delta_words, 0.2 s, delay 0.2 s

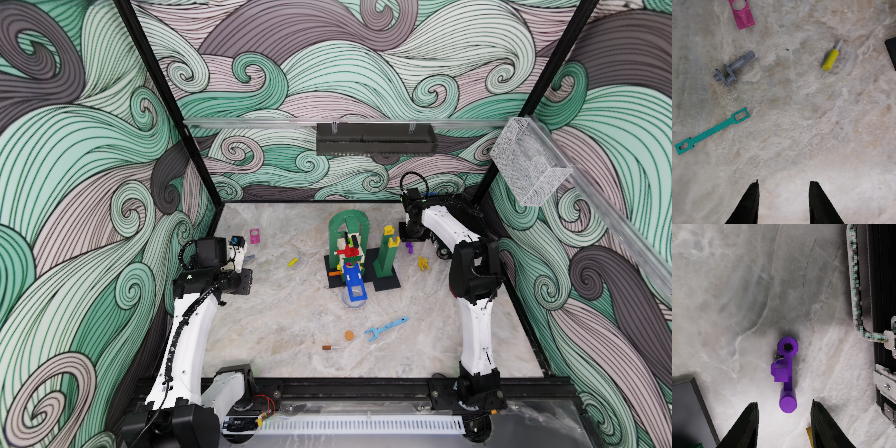R 280 820 618, 12 95 27, 99 -10 -6, 37. L -264 700 384, 4 85 52, 99 2 -10, 34. Camera 887, 0 76 64, 100 0 0

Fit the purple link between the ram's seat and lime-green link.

R up 4 away 1 tipaway 1 open 1 L left 3 up 2 near 24 tipnear 3 cw 2 open 1
